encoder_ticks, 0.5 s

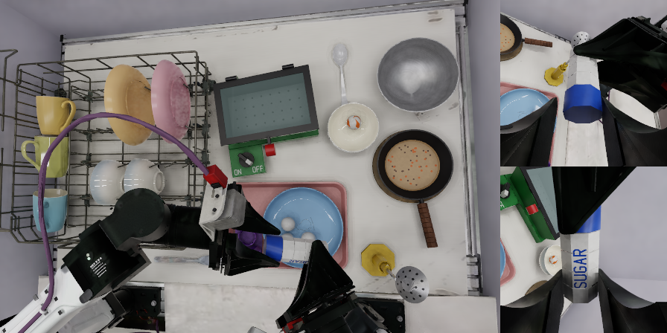R joints 49 36 62 -46 17 -55, 195 -199 359, 81 49 -32, 49 -28 83, 34. L joints -50 100 103 -22 45 -18, 210 -140 370, -11 -96 -24, -85 -4 53, 46. Camera 288 -206 876, 8 19 -98, 0 -98 -19
2610,2455,2756,1528,2245,1421,34,1481,3189,3215,1795,2558,1839,46

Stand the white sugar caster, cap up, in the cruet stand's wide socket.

2603,2452,2755,1511,2238,1420,0,1445,3236,3251,1826,2518,1822,45
